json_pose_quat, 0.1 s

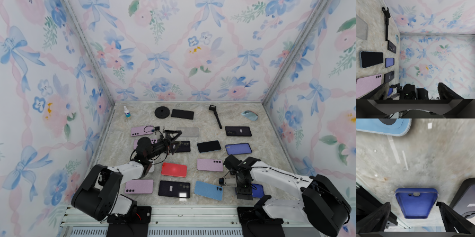R 118 -252 25, -3 -24 -97, 99 -13 0, 91. L 302 72 211, 50 -87 0, 0 0 100, 91. Camera -117 75 885, 63 0 -78, 0 -100 0
{"right": {"position": [0.118, -0.252, 0.025], "rotation": [0.078, 0.746, 0.655, -0.091], "gripper": 0.091}, "left": {"position": [0.302, 0.072, 0.211], "rotation": [0.684, 0.682, 0.183, 0.182], "gripper": 0.091}}

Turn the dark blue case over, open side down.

{"right": {"position": [0.120, -0.251, 0.013], "rotation": [0.079, 0.747, 0.654, -0.086], "gripper": 0.092}, "left": {"rotation": [0.684, 0.682, 0.184, 0.181], "gripper": 0.092}}
